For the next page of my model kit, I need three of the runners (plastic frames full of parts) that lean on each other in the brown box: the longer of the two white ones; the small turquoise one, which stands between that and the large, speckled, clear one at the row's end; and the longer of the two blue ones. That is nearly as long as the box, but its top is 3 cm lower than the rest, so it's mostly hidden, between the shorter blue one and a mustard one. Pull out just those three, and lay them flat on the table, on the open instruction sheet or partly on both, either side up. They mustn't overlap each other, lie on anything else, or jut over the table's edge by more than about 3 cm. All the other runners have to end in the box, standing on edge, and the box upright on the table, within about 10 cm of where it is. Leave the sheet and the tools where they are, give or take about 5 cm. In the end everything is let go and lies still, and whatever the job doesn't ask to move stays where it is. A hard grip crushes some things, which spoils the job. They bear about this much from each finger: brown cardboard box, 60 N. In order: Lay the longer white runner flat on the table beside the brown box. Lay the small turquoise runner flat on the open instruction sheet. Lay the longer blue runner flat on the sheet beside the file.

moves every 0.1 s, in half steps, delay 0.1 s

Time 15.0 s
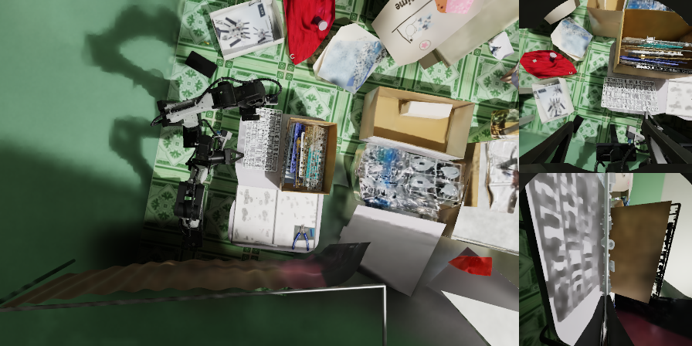C593 R505982262594532508532405498003 L518919309548588501501501400094

hold
hold
hold
hold
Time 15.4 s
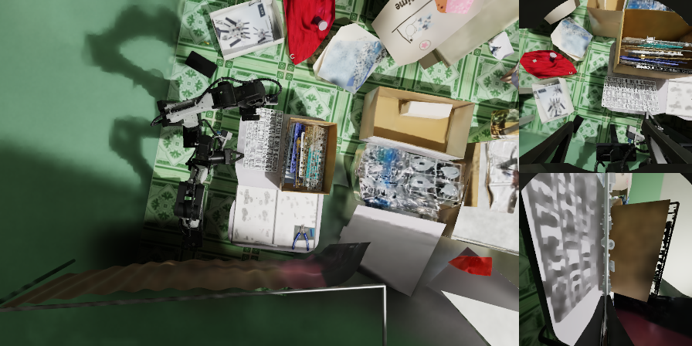C593 R505981262595531508532405498003 L518919309548588501501501400094

R500504500500500502514
R500506500500500502514
R502508500500500502526
R502512500500500502516
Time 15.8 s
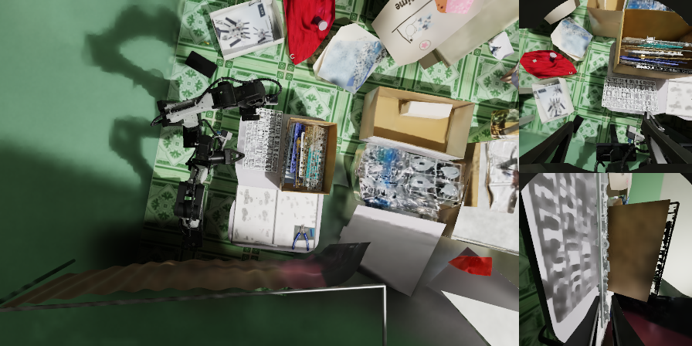C593 R505982262595531507532405498019 L518919309548588501501501400094

R500510500500500502524
R496508502502500502517
R486500505504500502513
R476494507504500504505
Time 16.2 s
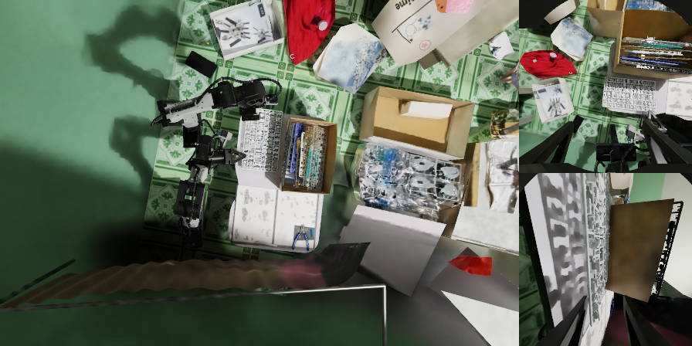C593 R505983262595532507532405499048 L518919309548588501501501400094

R470474506502500508500
R463450514503498514500
R471422515507500520500
R478404509511500525500
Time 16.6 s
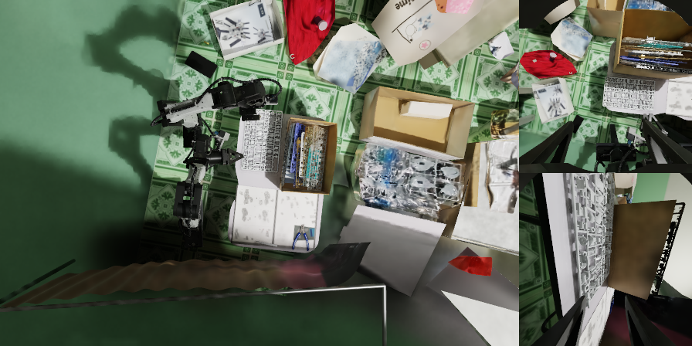C593 R502981262594534506534406501052 L518919309548588501501501400094

R484422501509500526500
R484448495503498526500
R486478493499498522500
R486490495499496518500
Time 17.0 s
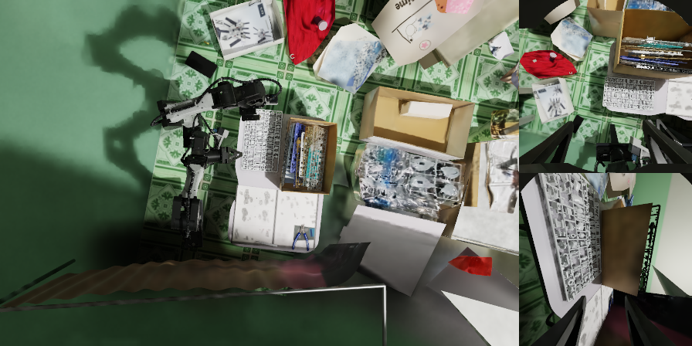C593 R500969263591540507540409496052 L518919309548588501501501400094

R488490501503496514500
R492484506507498510500
R492482508507498510500
R492482508510498508500
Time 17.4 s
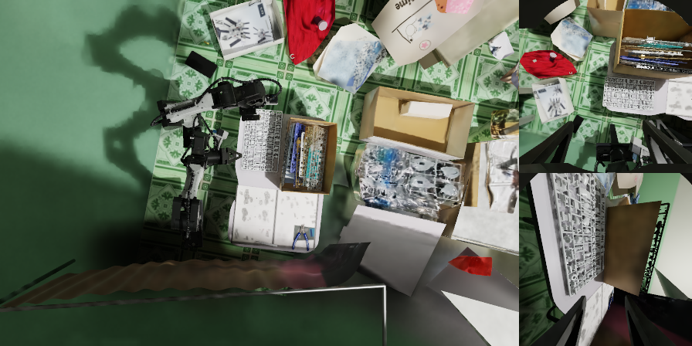C593 R500970262590543505543410500052 L518919309548588501501501400094

R493482510510498507500
R498486508508500504500
R500496506
R500500502
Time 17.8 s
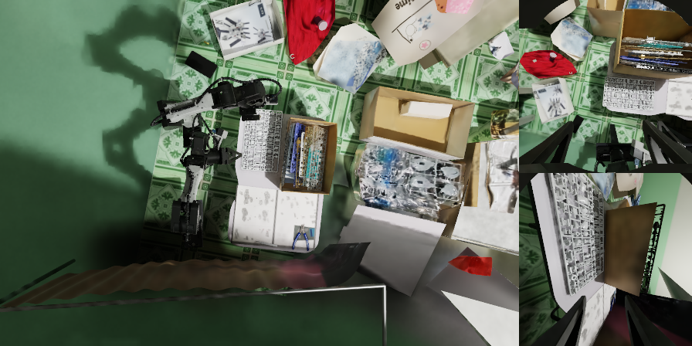C593 R499968263589546508546411496052 L518919309548588501501501400094

hold
hold
hold
hold
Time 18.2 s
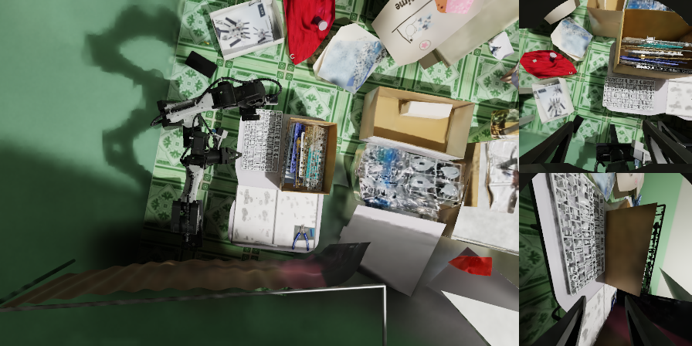C593 R499968263588546508547412496052 L518919309548588501501501400094

R542478498495504516488
R584454496492508532488
R615428486494506544482
R613418474494498548488
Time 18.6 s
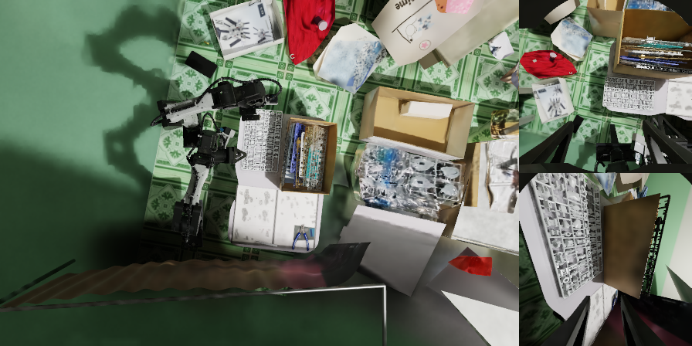C593 R508963262585553503553416491038 L518919309548588501501501400094

R588422458492488548484
R572428454494480548489
R568438465496476544489
R569444479500476542494
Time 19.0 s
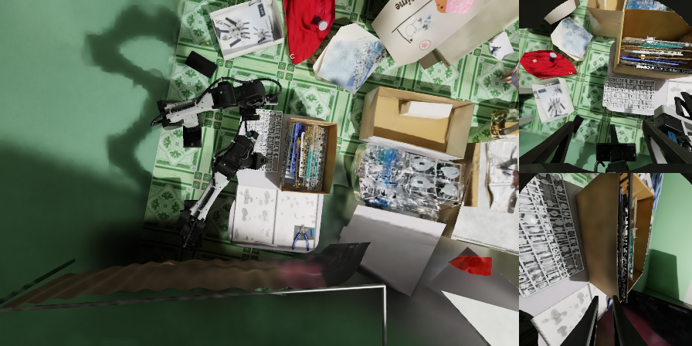C593 R529946255573568501568428484017 L518919309548588501501501400094

R580464508502476538500
R590498533500474538500
R596540537498474540500
R598554533498476540500
